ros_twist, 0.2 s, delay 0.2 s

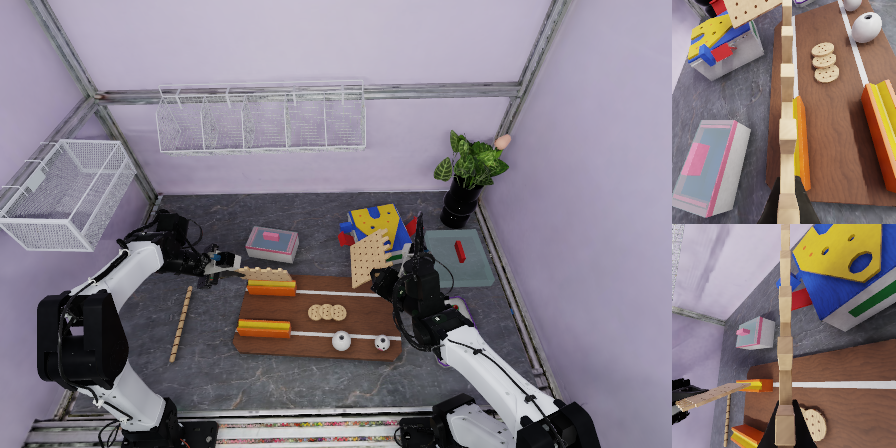R 318 -161 161, 76 45 -47, -6 -67 -74, 6. L 342 174 140, 14 -80 -59, -95 7 -32, 6. Camera -118 -63 881, 64 -1 -77, -2 -100 -1

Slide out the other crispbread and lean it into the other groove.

right_twist: {linear: {x: -0.046, y: 0.026, z: 0.011}, angular: {x: -0.38, y: -0.03, z: 0.56}}
right_gripper: {position: 0.000}
left_twist: {linear: {x: 0.000, y: 0.000, z: 0.000}, angular: {x: 0.00, y: 0.00, z: 0.00}}
left_gripper: {position: 0.000}
